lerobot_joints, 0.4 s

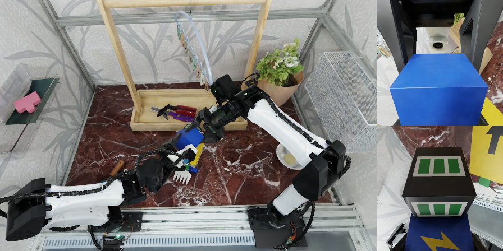R joints 35 91 90 -64 -45 67, 224 -6 264, -16 75 -64, -44 -64 -63, 54. L joints -68 60 24 31 -36 37, 215 31 235, 84 -53 -8, -45 -62 -65, 54. Camera -145 2 867, 56 1 -83, -2 -100 -3
{"right_j1.pos": 34.6, "right_j2.pos": 91.0, "right_j3.pos": 89.6, "right_j4.pos": -64.2, "right_j5.pos": -45.1, "right_j6.pos": 67.1, "right_grip.pos": 58, "left_j1.pos": -67.8, "left_j2.pos": 60.0, "left_j3.pos": 24.2, "left_j4.pos": 30.8, "left_j5.pos": -36.1, "left_j6.pos": 37.5, "left_grip.pos": 58}

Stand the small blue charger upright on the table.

{"right_j1.pos": 34.6, "right_j2.pos": 91.2, "right_j3.pos": 89.9, "right_j4.pos": -64.5, "right_j5.pos": -45.1, "right_j6.pos": 67.0, "right_grip.pos": 14, "left_j1.pos": -67.8, "left_j2.pos": 60.0, "left_j3.pos": 24.3, "left_j4.pos": 30.8, "left_j5.pos": -36.1, "left_j6.pos": 37.4, "left_grip.pos": 22}
